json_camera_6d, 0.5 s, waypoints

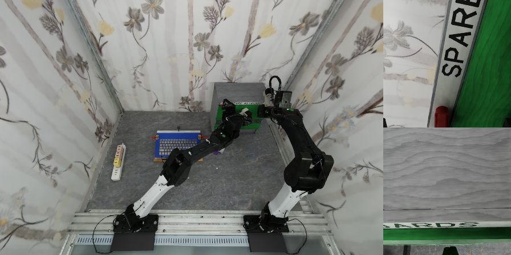R 389 -98 875, -5 -20 98, 100 -2 5, 0. L 184 -109 845, -4 -77 63, 16 62 77, 92. Camera 878, 2 -63 -78
{"right": {"position": [0.389, -0.098, 0.875], "rotation": [-0.009, -0.980, -0.198, 0.999, -0.019, 0.048], "gripper": 0.000}, "left": {"position": [0.184, -0.109, 0.845], "rotation": [0.986, -0.134, -0.099, 0.161, 0.619, 0.769], "gripper": 0.092}}

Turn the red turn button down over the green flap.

{"right": {"position": [0.388, -0.102, 0.879], "rotation": [-0.008, -0.980, -0.198, 0.999, -0.018, 0.048], "gripper": 0.001}, "left": {"position": [0.184, -0.111, 0.844], "rotation": [0.986, -0.135, -0.100, 0.162, 0.617, 0.770], "gripper": 0.087}}
